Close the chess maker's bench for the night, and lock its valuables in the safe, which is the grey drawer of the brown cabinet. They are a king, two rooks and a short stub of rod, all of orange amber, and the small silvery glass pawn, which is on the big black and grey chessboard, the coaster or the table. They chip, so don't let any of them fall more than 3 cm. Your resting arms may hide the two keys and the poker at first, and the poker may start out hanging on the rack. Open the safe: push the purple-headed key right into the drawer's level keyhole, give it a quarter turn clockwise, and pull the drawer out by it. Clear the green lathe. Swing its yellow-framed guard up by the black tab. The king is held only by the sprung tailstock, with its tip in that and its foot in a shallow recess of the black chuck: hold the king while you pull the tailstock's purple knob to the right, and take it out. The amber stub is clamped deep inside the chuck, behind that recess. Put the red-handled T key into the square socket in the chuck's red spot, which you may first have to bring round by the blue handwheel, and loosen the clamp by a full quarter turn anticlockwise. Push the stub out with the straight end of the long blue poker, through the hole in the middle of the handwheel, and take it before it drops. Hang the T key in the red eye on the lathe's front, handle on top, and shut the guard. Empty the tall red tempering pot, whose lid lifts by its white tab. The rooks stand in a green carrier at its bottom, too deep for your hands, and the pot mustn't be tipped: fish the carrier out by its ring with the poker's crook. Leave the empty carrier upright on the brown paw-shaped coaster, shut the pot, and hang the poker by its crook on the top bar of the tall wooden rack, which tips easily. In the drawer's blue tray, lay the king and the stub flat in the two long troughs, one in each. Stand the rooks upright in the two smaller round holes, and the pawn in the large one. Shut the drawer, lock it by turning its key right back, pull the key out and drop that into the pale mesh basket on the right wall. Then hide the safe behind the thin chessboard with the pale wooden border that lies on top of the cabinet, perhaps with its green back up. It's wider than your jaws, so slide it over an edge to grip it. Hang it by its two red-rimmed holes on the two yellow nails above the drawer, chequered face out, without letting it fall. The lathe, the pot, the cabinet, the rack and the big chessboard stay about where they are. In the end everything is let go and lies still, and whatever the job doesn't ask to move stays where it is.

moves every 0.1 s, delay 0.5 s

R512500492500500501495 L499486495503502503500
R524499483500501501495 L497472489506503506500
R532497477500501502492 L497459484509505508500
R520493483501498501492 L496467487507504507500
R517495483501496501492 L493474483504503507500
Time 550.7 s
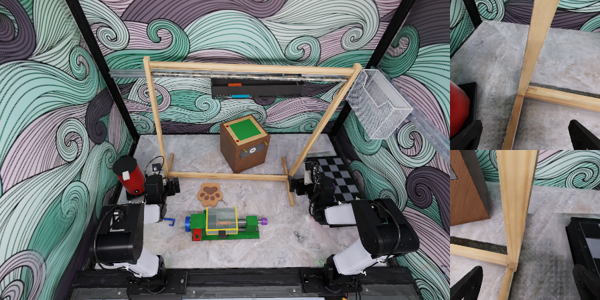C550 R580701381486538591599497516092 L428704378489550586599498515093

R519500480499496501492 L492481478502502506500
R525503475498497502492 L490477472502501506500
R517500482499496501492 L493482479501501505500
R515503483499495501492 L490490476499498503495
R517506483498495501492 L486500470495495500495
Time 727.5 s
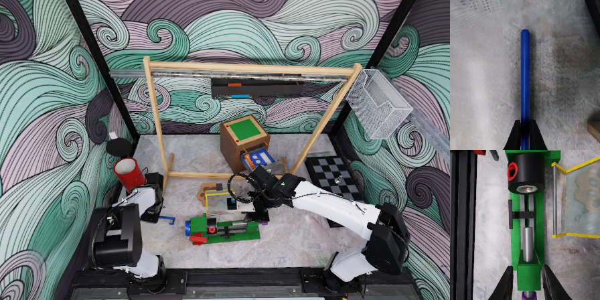C550 R514689326455589496492501600028 L417719339468594508511495599009

L500497501
hold
hold
hold
hold
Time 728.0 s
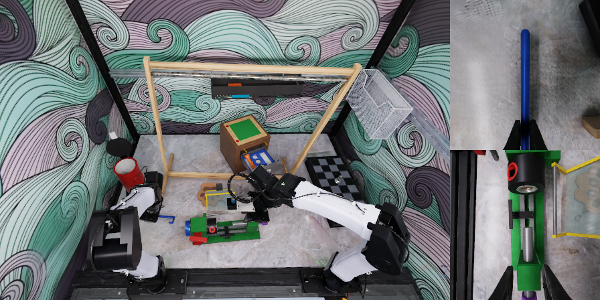C550 R514689326455589496492501600028 L417716340468594510511494599009

L500498499500508500493
L501497497500516500493
L502497495500523499493
L503501492499527498493
L504503491498529498493
L506503493499531498493
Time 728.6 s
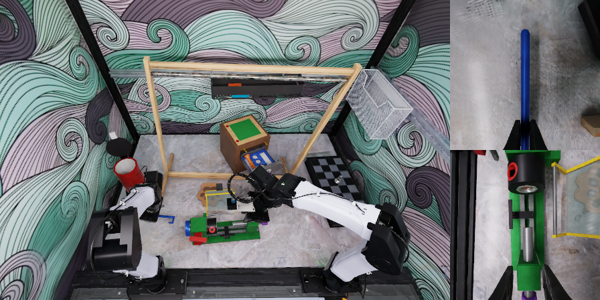C550 R514689326455589496492501600028 L417716340468594510512494599009

L507503495499532497493
L506502496500532497493
L507503495499532497493
L508502495500533497493
L509502496500533497493
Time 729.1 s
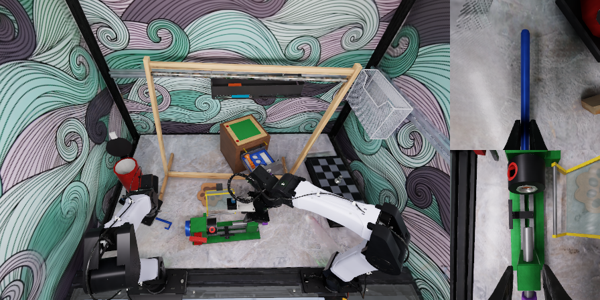C550 R514689326455589496492501600028 L417713337472594519539493592009

L509502495500533497493
L510503494499533497493
L510503493499534497493
L511503493500534497493
L511503493500534497493
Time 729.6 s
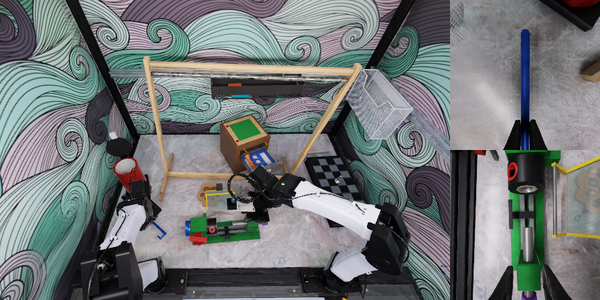C550 R514689326455589496492501600028 L417711335480594526565493576009

L512502493500534496493
L512502493500534496493
L512500494501534496493
L512498496502534496493
L511496498503534496493
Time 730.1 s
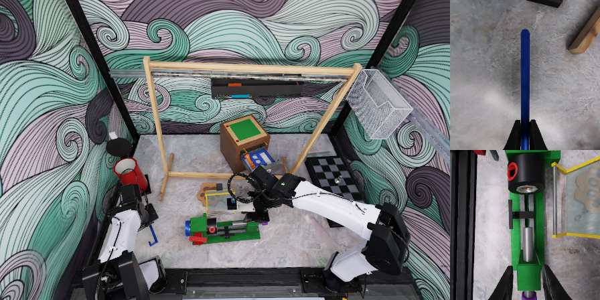C550 R514689326455589496492501600028 L418710332492595530588493546009

L510495499504534495493
L510495499504533495493
L511495498503533495493
L512495497503533495493
L512495497503533494493
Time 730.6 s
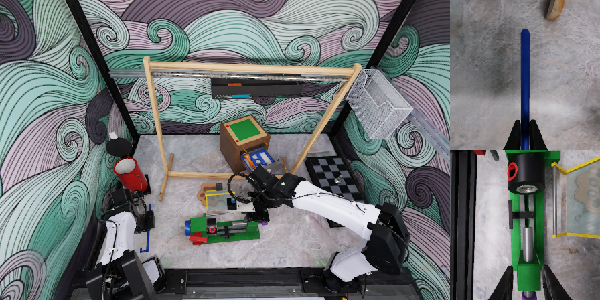C550 R514689326455589496492501600028 L420710328504596528598491516009

L511496496503533494493
L512496495503533494493
L512496495504532493493
L512495495504532493493
L512495494503531493493
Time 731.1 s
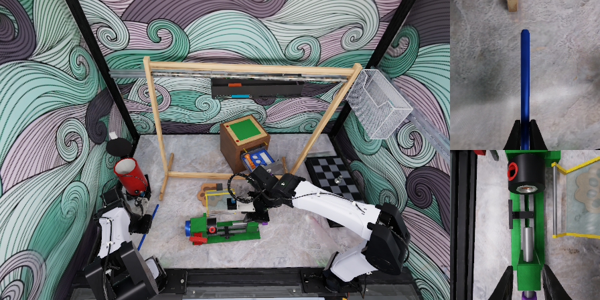C550 R514689326455589496492501600028 L421708326516596523597489477009

L512495494503531493493
L512495493503531492493
L512495492502530492493
L512495491502530492493
L512495491501530492493
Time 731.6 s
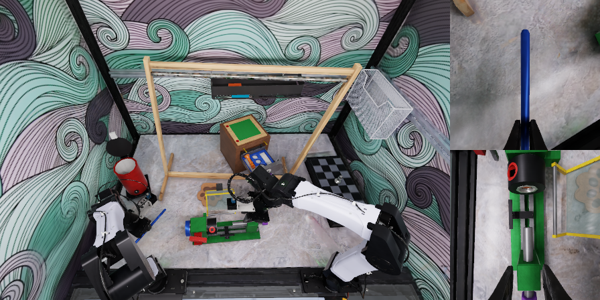C550 R514689326455589496492501600028 L422707324525596515581488443009

L512496490501530492493
L512496489500530493493
L514496488500530493493
L517496489499531493493
L520498491498525493493
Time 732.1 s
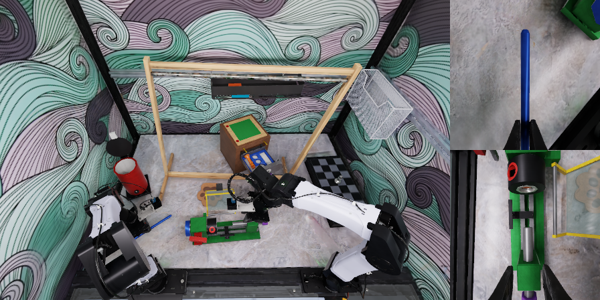C550 R514689326455589496492501600028 L423705322531595507559486420009

L520499493498518494493
L519499494498512494493
L517499495498509494493
L517499495498507494493
L518499495498507494493
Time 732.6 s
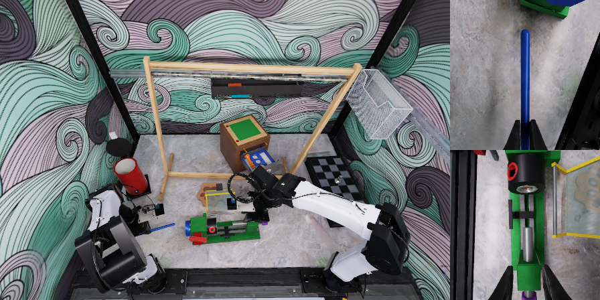C550 R514689326455589496492501600028 L426704320533594495524486404009

L516499495498505494493
L513499494498503495493
L511499494498501495493
L510499494498501495493
L510500494497501494493
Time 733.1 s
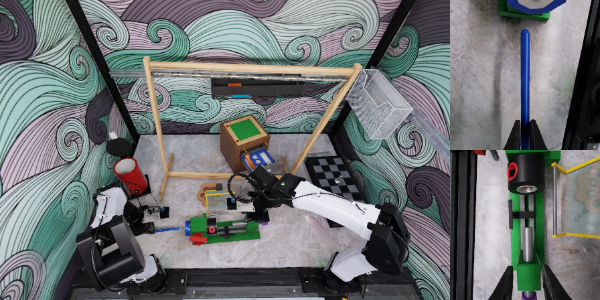C550 R514689326455589496492501600028 L429704320533594491513486402009

L510500494497500494493
L509500494498500495493
L508501496498500495493
L506501497499500496493
L504500499
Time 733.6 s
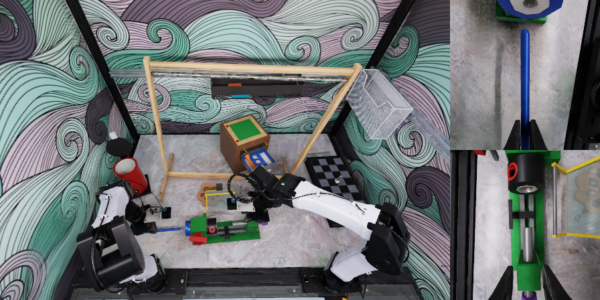C550 R514689326455589496492501600028 L430704320532594490510486402009

L502501499
hold
hold
hold
hold
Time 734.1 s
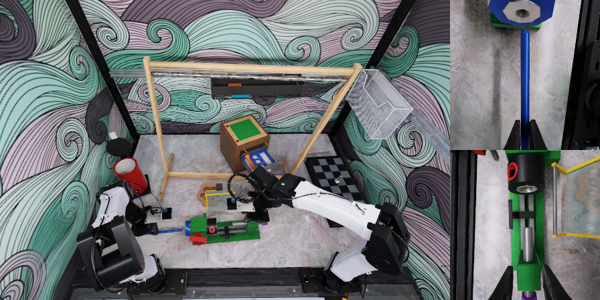C550 R514689326455589496492501600028 L432703318536593488509484402009

hold
L501499502500501501493
L502498503499501502493
L503497505
L502496506
L500495506500498502493
L498495506501498502493
L497496505501498502493
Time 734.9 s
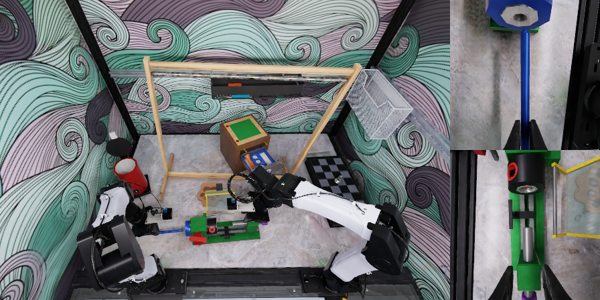C550 R514689326455589496492501600028 L433704318537592487508483402009

L497496504501498502493
L497496504501498502493
L498496504501498502493
L498497504
L498498503
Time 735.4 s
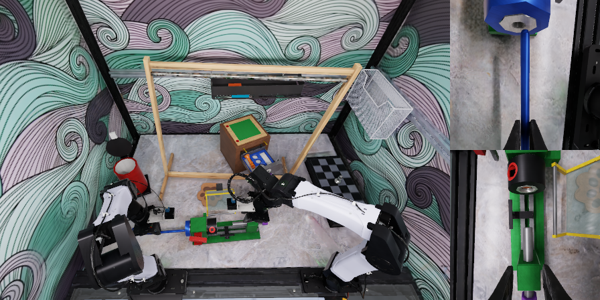C550 R514689326455589496492501600028 L434704319536592486506482402009

L499499501
hold
L502499500
L505499501
L507500501
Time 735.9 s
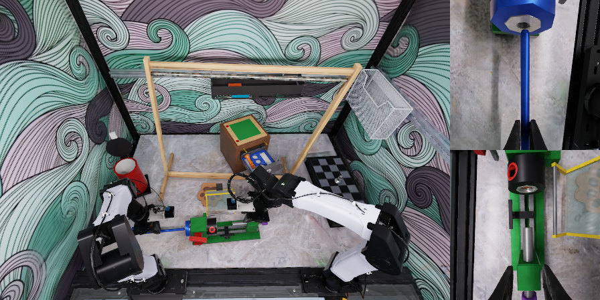C550 R514689326455589496492501600028 L434703319536592487508483402009

L508500500
L508501500
L508501500
L507502500
L506502500
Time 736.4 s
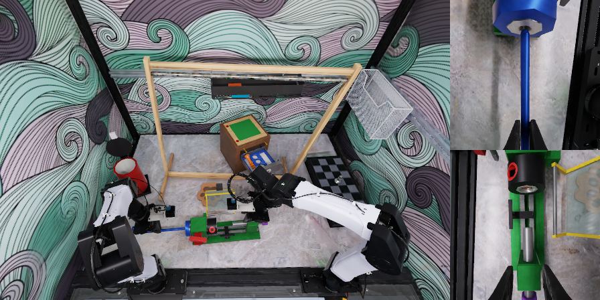C550 R514689326455589496492501600028 L435702320535593487508483402009

L505502500
L504502500
L504502500
L504502500
L503502500
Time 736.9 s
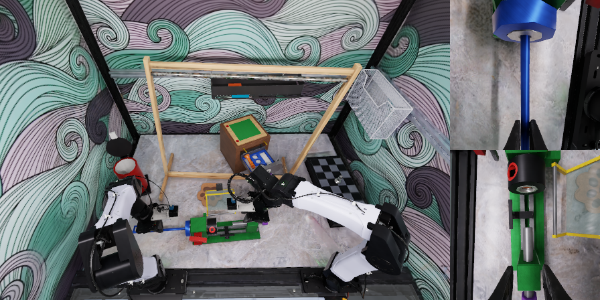C550 R514689326455589496492501600028 L437702320533593486508483402009

hold
hold
hold
hold
hold
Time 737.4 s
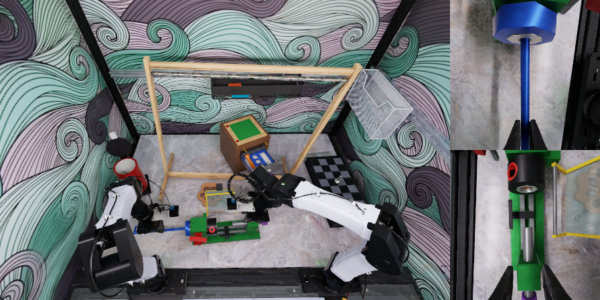C550 R514689326455589496492501600028 L438702320534593487509483402009

L506500501
L512501502
L517501502
L519501502
L518500502
L517500501
L515501501
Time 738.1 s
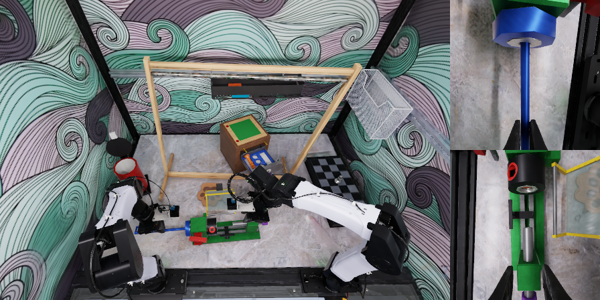C550 R514689326455589496492501600028 L440703320535593487507484402008

L515501501
L510501501
L509500501
L508500501
L509500502
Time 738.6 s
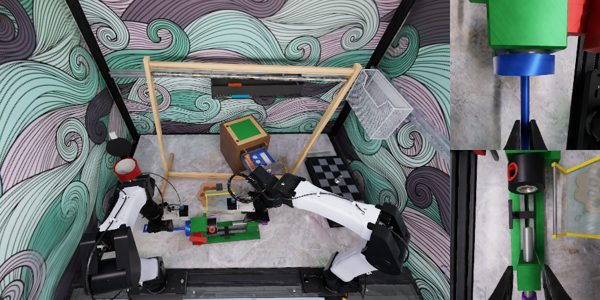C550 R514689326455589496492501600028 L447703321535593487506484401008

L509500502
L509500502
L509500502
L507500502
L505500502
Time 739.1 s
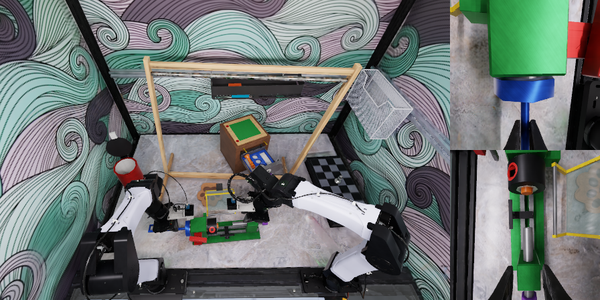C550 R514689326455589496492501600028 L451703321535593487507484402008

L502500502
hold
hold
hold
hold
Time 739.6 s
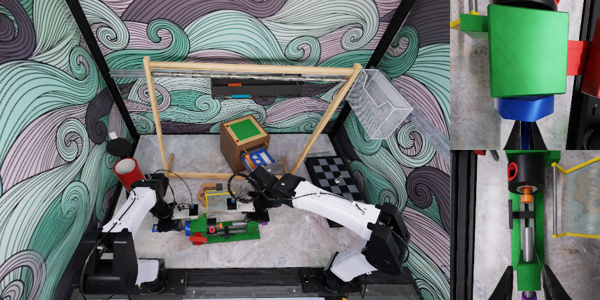C550 R514689326455589496492501600028 L454703322535593487507483402008

hold
hold
L494500501
L488500500
L483500499
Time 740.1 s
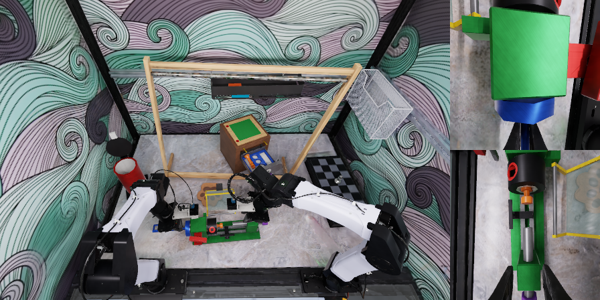C550 R514689326455589496492501600028 L455703322535593487508483402009

L479500499
L477500499
L476500499501503501493
L476500499501503501493
L476500499501503502493
L483499500500503502493
L488499501500503502493
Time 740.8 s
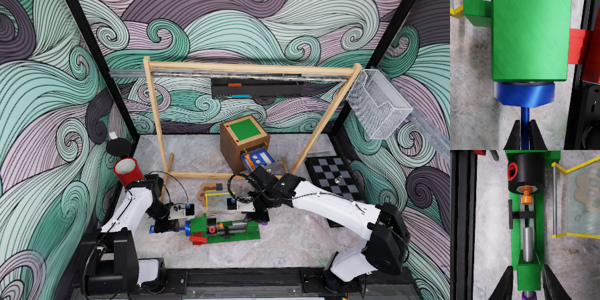C550 R514689326455589496492501600028 L451703321536592487510483402009

L492499501500503502493
L493499500499502502493
L493499500499502503519
L493499500499502503519
L494499500499501502515
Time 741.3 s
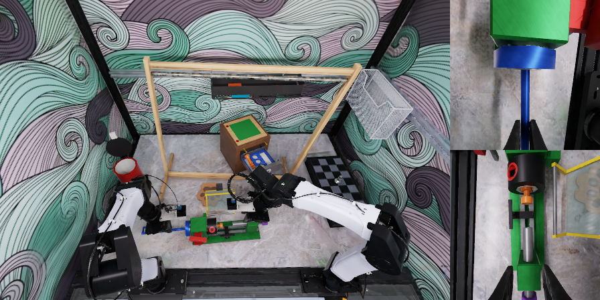C550 R514689326455589496492501600028 L445703321537592489509484402009

L496500498
L498500497
L499500497
L507502498495502505500
L515504499492503510500
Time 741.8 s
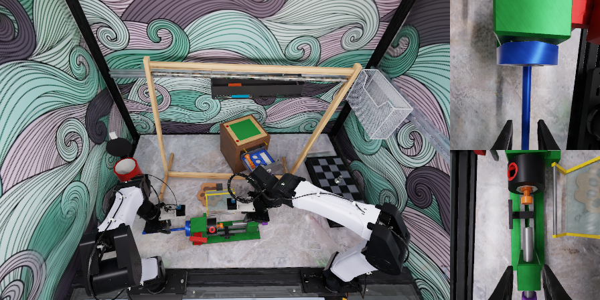C550 R514689326455589496492501600028 L443703322536593489508485401026

L514503500493502509500
L513504500493499511500
L510504501493497511500
L512504501493498511500
L508503500495497508500
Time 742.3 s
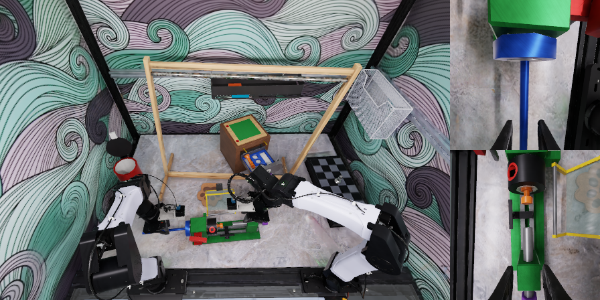C550 R514689326455589496492501600028 L444703321531594484504481402026

L506502499496496508500
L506502499496497507500
L509502500495499507500
L509503500495499507500
L509502499495499508500
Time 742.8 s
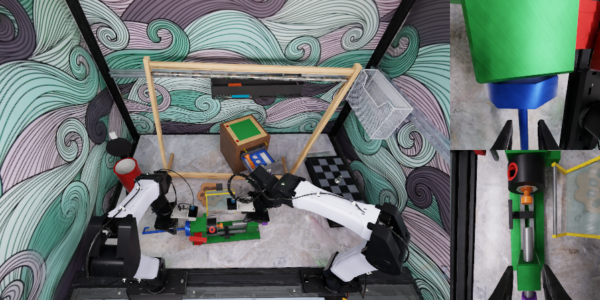C550 R514689326455589496492501600028 L450704321520595475502474403026

L506502499496498506500
L503501498498497505500
L501500498499497503500
L501500498499498502500
L501500498
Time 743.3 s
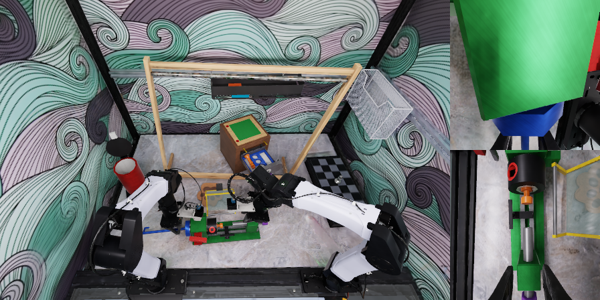C550 R514689326455589496492501600028 L452705321512594470504469405026

hold
hold
L501500499500499500475
L501500500500500500475
L500500500500500500491
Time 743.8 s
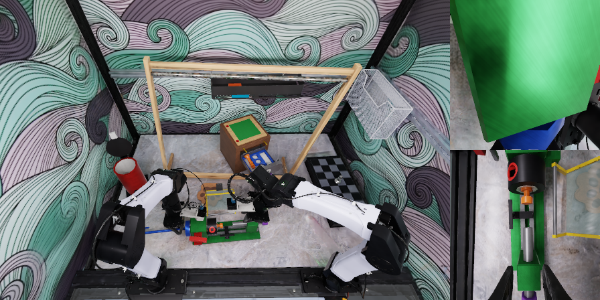C550 R514689326455589496492501600028 L453706321509594468506467406026

L501500499500500500493
L501500500500500500493
L501500500500500500493
hold
hold
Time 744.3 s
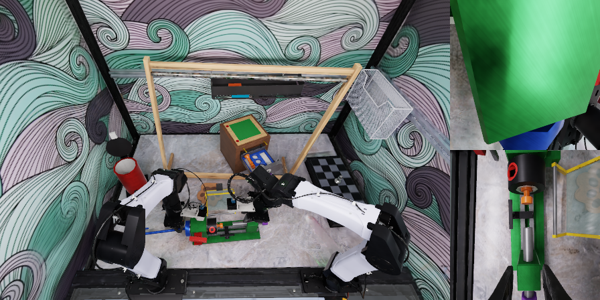C550 R514689326455589496492501600028 L453706321509594467508467406009

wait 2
L497500499
L493500499
L490500499
L488500498
L486500498
L485500498
L485500498
L485499498
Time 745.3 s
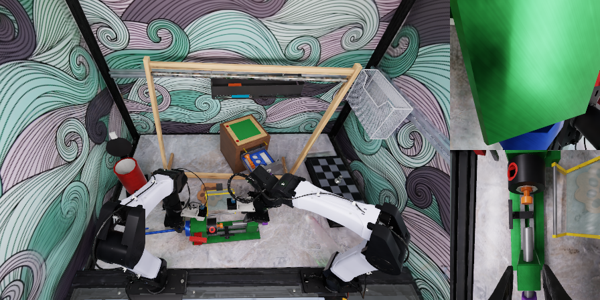C550 R514689326455589496492501600028 L453706321508594467508467406009

R486503499 L486499498
R471507498 L486499498
R466508498 L488499499
R461507502501501500500 L488499499
R460506505502503500500 L488499499
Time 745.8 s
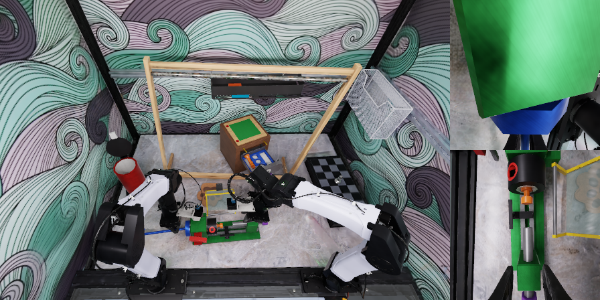C550 R514689326455589496492501600028 L450706320509594466508465407009

R462504507503504500500 L489499498
R476503506503504500500 L492499499
R490500507503504501500 L494499498
R496497508503504501500 L484494499503499500493
R497497508503503501500 L472488500505497499493
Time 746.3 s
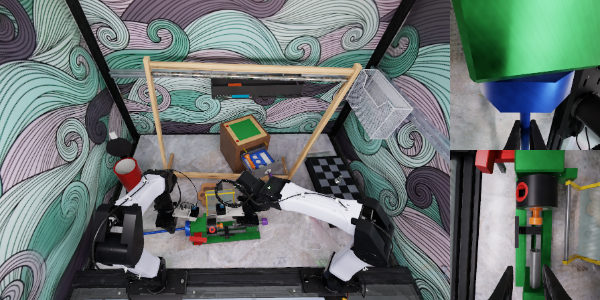C550 R504693323457590492488503599028 L446705320509594466508465407009

R498497507502502501500 L470475505510493499493
R498497507502502501500 L476464509513492498493
R498497506 L487467509512495498493
R498497505 L490466510513493497493
R499498504 L491465509513490496493
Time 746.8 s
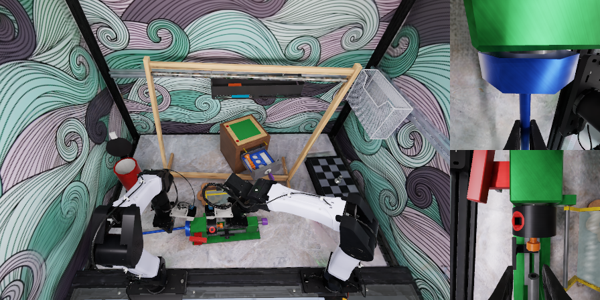C550 R497695323457590493489503599028 L443705320510594468510467406009

R500499502 L493472508511491496493
L493471512514489496493
L493471514515487496493
L490468519518484496493
L490467522520483497493
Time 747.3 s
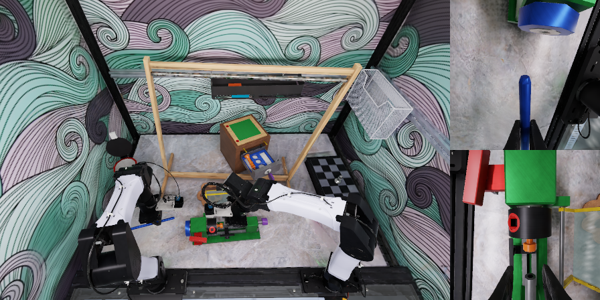C550 R496694324456590495491501600028 L434694324513598484521482404009

L494477517516487497493
L494481518515488497493
L493482520515488498493
L491481522517487499493
L493483520515490499493
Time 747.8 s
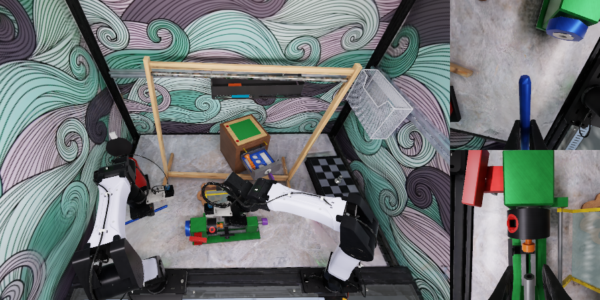C550 R496694324456590495491501600028 L430682329517598504537497407009

L493484519514491500493
L493485519513492500493
L492485519514492500493
L492484519514492500493
L492483519514492500493
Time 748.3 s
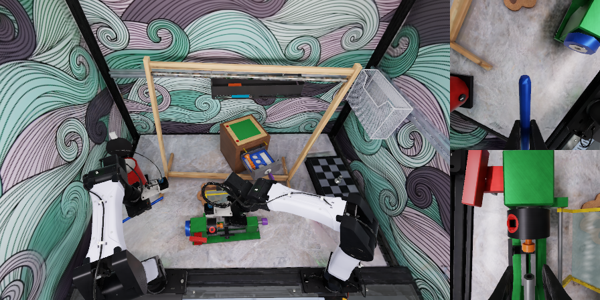C550 R496694324456590495491501600028 L428677332518597518550507413009

L492484519514492501493
L492485517513494501493
L493487515511496501493
L494489513509497501493
L495490512508498501493
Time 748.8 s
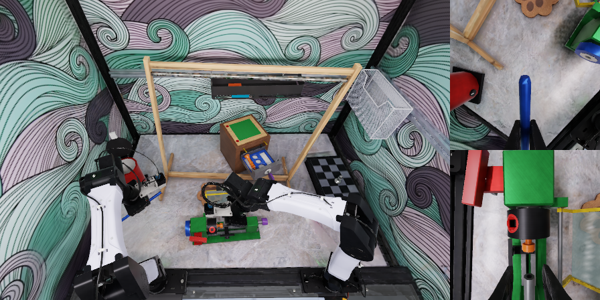C550 R496694324456590495491501600028 L427674335517595527557513419009

L495491512508498501493
L495491511508498501493
L495491510507499501493
L497493507505499501493
L499496505503500500493
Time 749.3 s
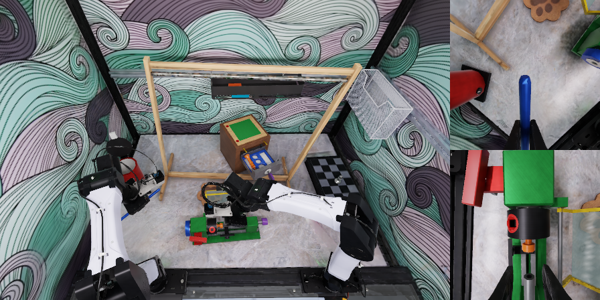C550 R496694324456590495491501600028 L427673336515594532561516422009

L500499502
hold
hold
L496494506505494500493
L492487512511489500493
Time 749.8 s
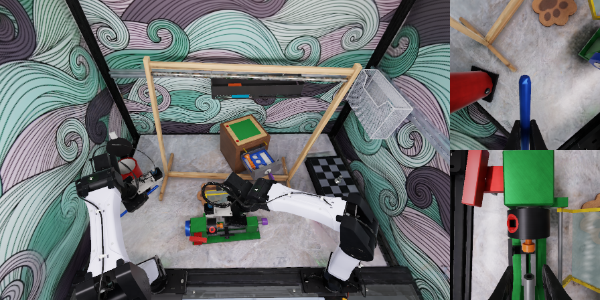C550 R496694324456590495491501600028 L425671339514592538562522424009

L489481518516484499493
L488479521518481499493
L488481523518480497493
L487483524517480497493
L486483525518479497493
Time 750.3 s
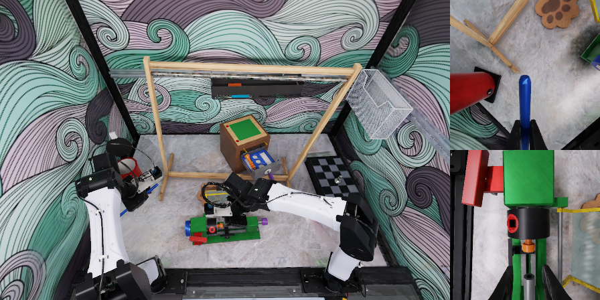C550 R496694324456590495491501600028 L425669340513590541563524427009

L484482526518479498493
L483480526519478499493
L482478526519478500493
L481477526520477500493
L480476526521477500493
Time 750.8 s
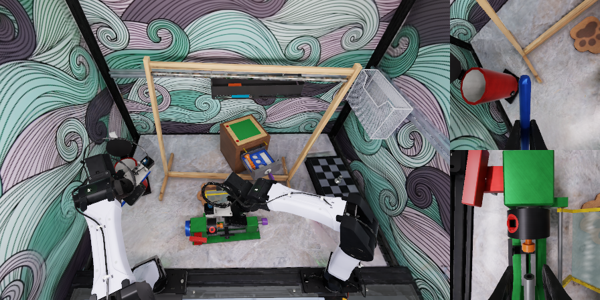C550 R496694324456590495491501600028 L421660346503578563578537450009

L479475526521476500493
L478473526522475500493
L477471525523475500493
L477471524523475500493
L476471523523474499493
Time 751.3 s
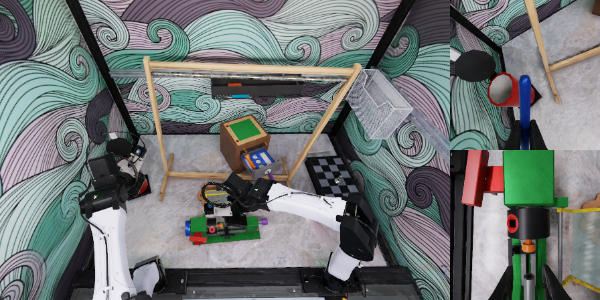C550 R496694324456590495491501600028 L417653354489563577587543478009

L476471523523474499493
L476473522523474499493
L476474520523474499493
L476475519524474499493
L475475518524474498493
